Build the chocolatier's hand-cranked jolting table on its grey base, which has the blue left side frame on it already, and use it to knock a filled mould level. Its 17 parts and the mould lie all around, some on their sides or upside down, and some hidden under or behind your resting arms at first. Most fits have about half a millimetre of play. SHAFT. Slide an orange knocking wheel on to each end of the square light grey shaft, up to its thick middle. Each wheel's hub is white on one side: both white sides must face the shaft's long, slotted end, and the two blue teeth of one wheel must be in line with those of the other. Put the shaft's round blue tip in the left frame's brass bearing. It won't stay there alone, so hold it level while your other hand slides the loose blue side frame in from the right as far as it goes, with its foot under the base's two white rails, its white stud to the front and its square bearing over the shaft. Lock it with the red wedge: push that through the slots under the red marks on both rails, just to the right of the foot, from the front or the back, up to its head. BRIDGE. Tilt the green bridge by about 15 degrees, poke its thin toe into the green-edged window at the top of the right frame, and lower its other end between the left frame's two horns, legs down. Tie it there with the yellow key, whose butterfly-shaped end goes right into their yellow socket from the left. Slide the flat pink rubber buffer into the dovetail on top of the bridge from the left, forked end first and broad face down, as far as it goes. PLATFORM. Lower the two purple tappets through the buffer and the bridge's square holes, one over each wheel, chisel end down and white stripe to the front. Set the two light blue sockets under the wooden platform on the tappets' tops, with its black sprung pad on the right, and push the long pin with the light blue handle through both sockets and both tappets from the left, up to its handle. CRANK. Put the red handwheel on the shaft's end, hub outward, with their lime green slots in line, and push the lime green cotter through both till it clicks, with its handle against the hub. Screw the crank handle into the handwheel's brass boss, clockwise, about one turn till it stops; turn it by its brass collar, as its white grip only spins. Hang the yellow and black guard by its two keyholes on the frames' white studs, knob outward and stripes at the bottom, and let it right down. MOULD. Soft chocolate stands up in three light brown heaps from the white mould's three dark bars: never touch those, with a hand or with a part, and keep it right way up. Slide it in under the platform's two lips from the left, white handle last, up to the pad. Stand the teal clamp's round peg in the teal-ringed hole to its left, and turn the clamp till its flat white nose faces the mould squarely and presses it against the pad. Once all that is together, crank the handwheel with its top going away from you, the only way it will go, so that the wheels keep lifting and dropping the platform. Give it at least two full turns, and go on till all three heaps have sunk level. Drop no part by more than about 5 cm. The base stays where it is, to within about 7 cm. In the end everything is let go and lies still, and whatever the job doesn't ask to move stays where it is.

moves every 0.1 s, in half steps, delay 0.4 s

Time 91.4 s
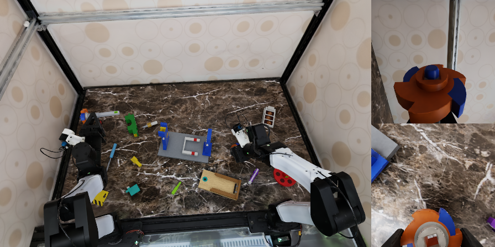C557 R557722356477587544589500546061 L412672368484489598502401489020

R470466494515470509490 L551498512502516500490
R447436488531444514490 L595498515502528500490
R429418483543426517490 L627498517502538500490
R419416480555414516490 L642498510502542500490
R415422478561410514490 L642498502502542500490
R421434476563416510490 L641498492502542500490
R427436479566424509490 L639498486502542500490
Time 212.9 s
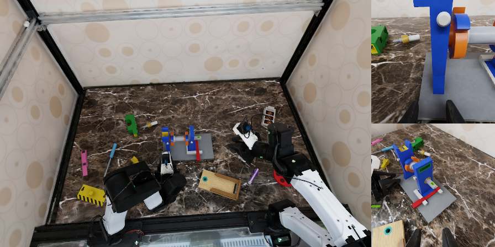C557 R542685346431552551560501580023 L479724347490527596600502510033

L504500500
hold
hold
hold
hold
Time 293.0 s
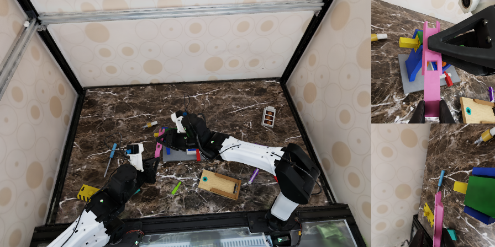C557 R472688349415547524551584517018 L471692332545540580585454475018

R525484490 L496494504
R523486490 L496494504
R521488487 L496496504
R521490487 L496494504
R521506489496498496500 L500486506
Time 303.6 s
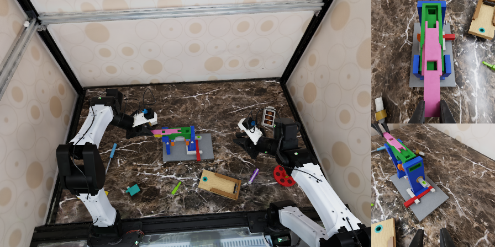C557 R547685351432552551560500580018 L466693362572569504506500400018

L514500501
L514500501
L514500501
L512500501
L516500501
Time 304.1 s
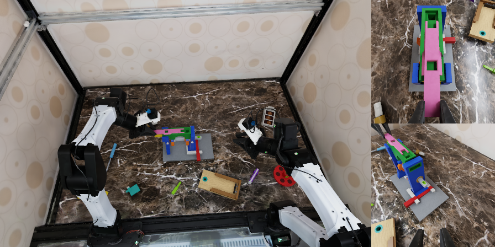C557 R547685351432552551560500580018 L469693362572569504506500400018

L516500501
L514500501
L512502501
L508502501
L504500502
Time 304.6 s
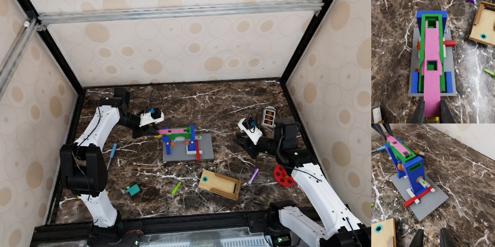C557 R547685351432552551560500580018 L472693362572569504506500400018

hold
hold
hold
hold
L500500502500500502514
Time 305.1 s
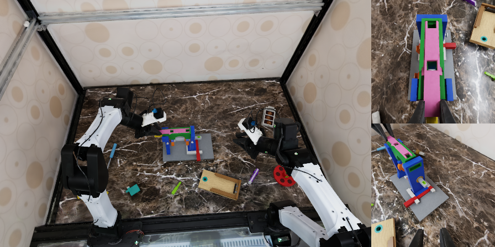C557 R547685351432552551560500580018 L474693362572569504506499400018

L500500500500500502511
L494496502500500502509
L488488501
L468468502
L452448499
L456454501
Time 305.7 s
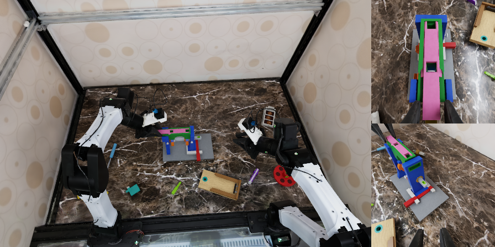C557 R547685351432552551560500580018 L474693362571570504506499400029

L472474496
L491492489
L497494492
L496494498
L496494500
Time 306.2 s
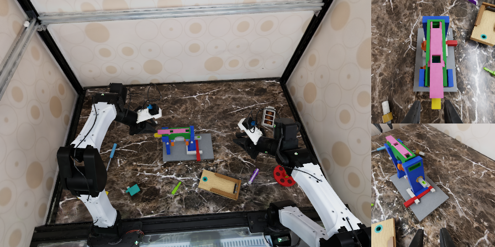C557 R547685351432552551560500580018 L469688363571571506507501400029

L496494502
L496496502
hold
hold
hold
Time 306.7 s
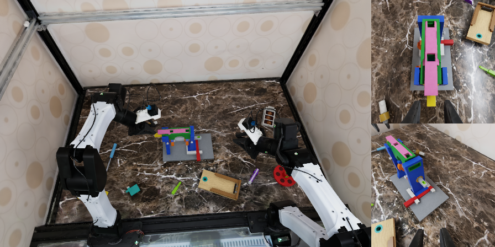C557 R547685351432552551560500580018 L468687362571571504506500400029

hold
hold
hold
hold
hold
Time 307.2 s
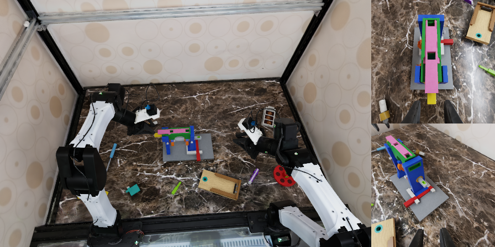C557 R547685351432552551560500580018 L468687362571570504506499400029

R508514507484510501500
R517528511470518500500
R533548516446534500500
R547556519430546499500
R555558516422554499500
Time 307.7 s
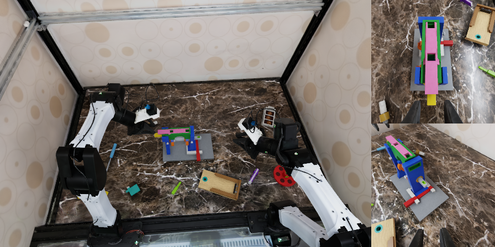C557 R547686351432553551560501580018 L468687362572570504506499400029

R560564508416560496500
R561566494414562494509
R563564484412564492509
R566560475412566490511
R566556467413566488506
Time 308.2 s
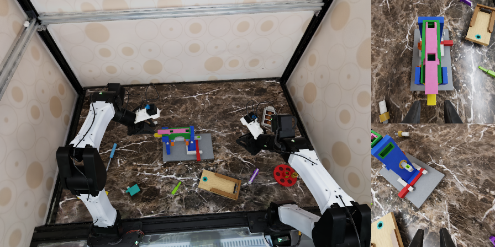C557 R555698354444573540578528556018 L468687362572570504506499400029

R563548456413566486509
R564544450413566482506
R562536442411564480505
R562530438409564478500
R561522430408562473500
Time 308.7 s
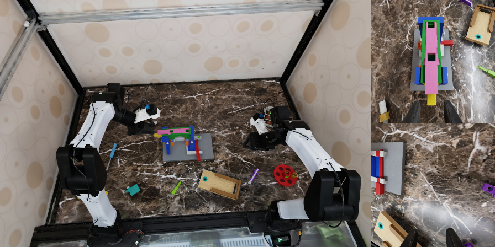C557 R568711352462592512592539498036 L468687362572570504506499400029

R557516424408560471500
R537518426427544477500
R519522433447530482500
R506512448467516488500
R501504460476510492500
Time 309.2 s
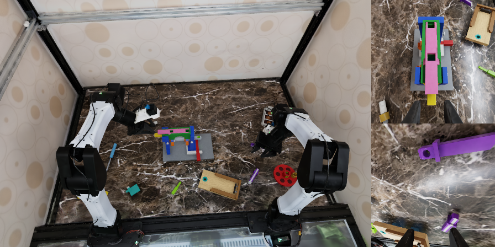C557 R578718346470593480587517453039 L468687362572570504506499400029

R500498468482504495500
R500498472484502495500
R500498472484502497500
R500496472484502497500
R500496474486500497500
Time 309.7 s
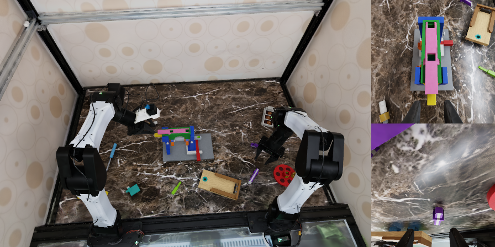C557 R580721341473591469580504441039 L468687362572570504506499400029

R499498480488500499500
R499498486492500499500
R498500494
hold
hold
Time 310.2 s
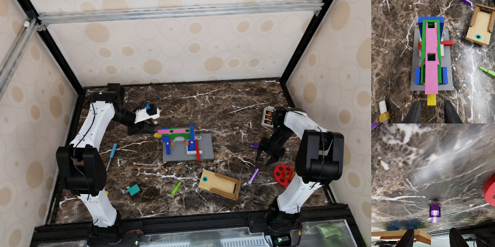C557 R581721338474590465580499440039 L468687362572570504506499400029

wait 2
R492520495
R487538487
R485548485
R486548497508500501500
R491540511510500501500
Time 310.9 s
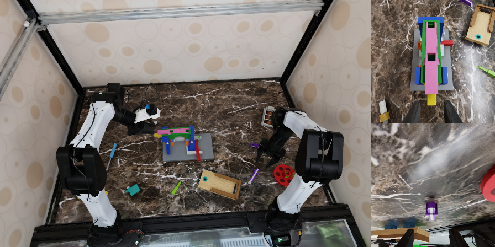C557 R580721337474589462580498440039 L468687362572570504506499400029

R491534515512500501500
R493524518510502503500
R493518514510502503500
R495512516510502503500
R495508514508502503500
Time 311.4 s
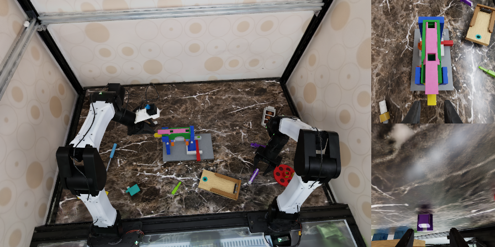C557 R578729332475588459581495441039 L468687362572570504506499400029

R495506516508502503500
R495504516508502503500
R495504514506502502500
R495504514506502502500
R495502512506502502460
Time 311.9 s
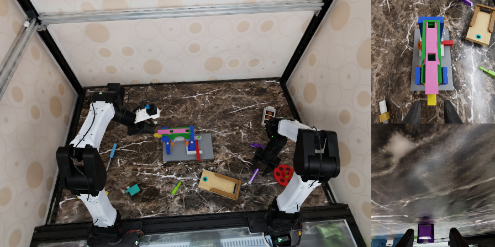C557 R578730332475588460581496441039 L468687362572570504506499400029

R495502508504500502460
R498500506502500502483
R500500504502500500489
R500500504502500500489
R500500502502500500489
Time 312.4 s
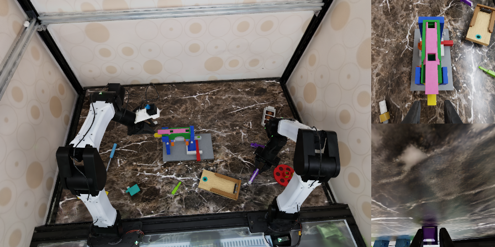C557 R578731333474589462580498440012 L468687362572570504506499400029

R500492502
R500484502
R502468502
R502452502
R500438500
R500430496
R501444490
R499460486
R499474484
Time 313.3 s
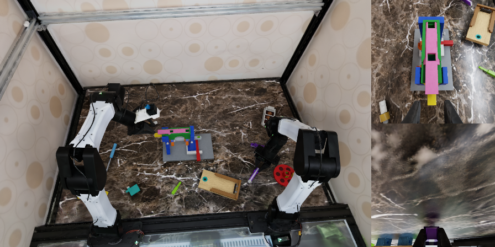C557 R577728335474589464580499440012 L468687362572570504506499400029

R499478486
R501480490
R501480492
R500482494
R500488496
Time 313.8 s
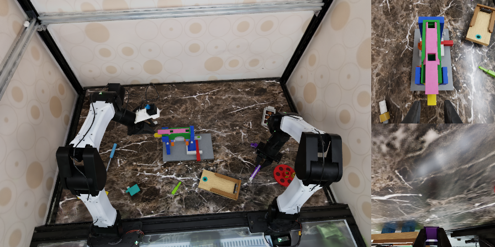C557 R577724334474589463580499440012 L468687362572570504506499400029

R500494498
hold
hold
hold
hold
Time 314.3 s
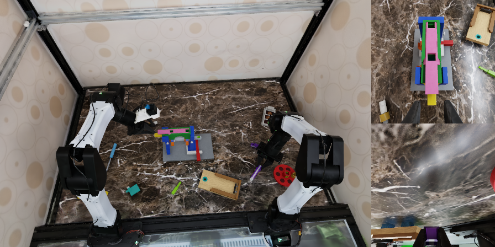C557 R577721333474589463580499440012 L468687362572570504506499400029

R498498522509488491490 L480492493502486498500
R495496542517476481490 L461482487504472494500
R482484581537458464490 L426472463507444486500
R474476608551448453490 L405456447513422481500
R457460629566446448490 L402462433518410473500
R446446641576448451490 L410470436522408469500
